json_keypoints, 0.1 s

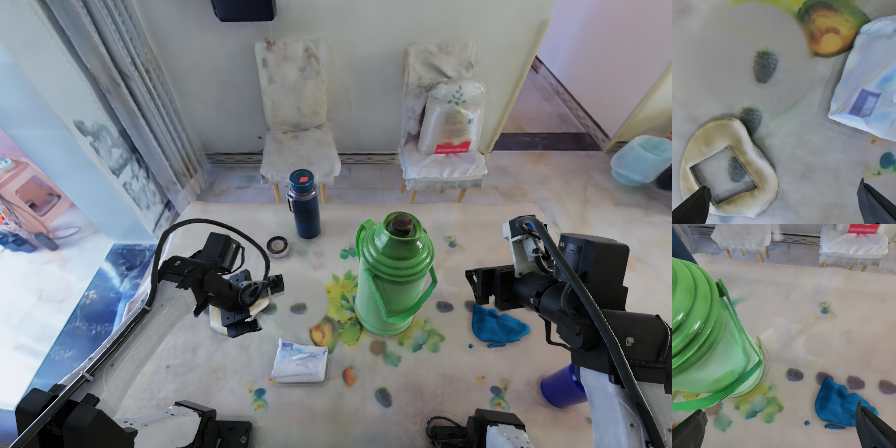R 242 -288 336, 74 14 -66, 17 -99 -2, 92. L 244 205 154, 17 -27 -95, -95 -31 -8, 91. Camera -63 -13 843, 63 3 -77, 2 -100 -2
{"right": {"points": [153.0, -304.9, 414.5, 232.3, -232.7, 336.9, 251.1, -342.9, 334.1]}, "left": {"points": [223.6, 237.6, 267.4, 191.0, 187.7, 149.3, 296.7, 221.9, 158.2]}}

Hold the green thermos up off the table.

{"right": {"points": [139.2, -289.4, 409.6, 221.2, -208.3, 344.6, 246.9, -316.9, 337.6]}, "left": {"points": [234.3, 273.8, 250.9, 206.0, 208.6, 139.2, 309.0, 251.7, 143.8]}}
